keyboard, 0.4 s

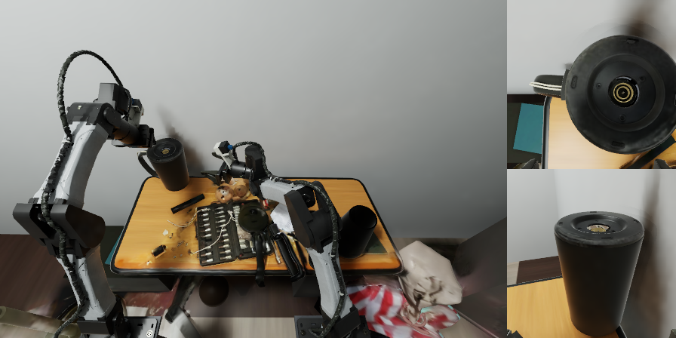R -145 611 555, -95 7 29, 29 -1 96, 92. L -354 518 562, -1 84 55, 100 1 0, 67. Camera 803, 1 75 66, 100 -2 0

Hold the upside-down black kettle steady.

R> d3 w1 L> d1 f1 s2 e1
